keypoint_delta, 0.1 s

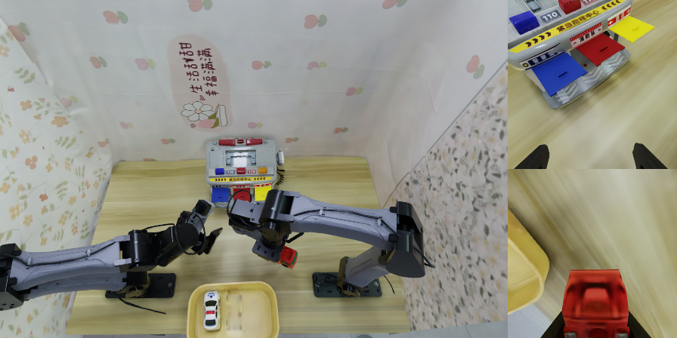R 49 756 233, 1 100 0, 44 -1 90, 42. L -129 773 312, 47 58 66, 80 2 -59, 75. Camera 898, 0 84 55, 100 0 0

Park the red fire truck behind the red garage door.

R509504544509500545490501454 L540512452498466535489462521
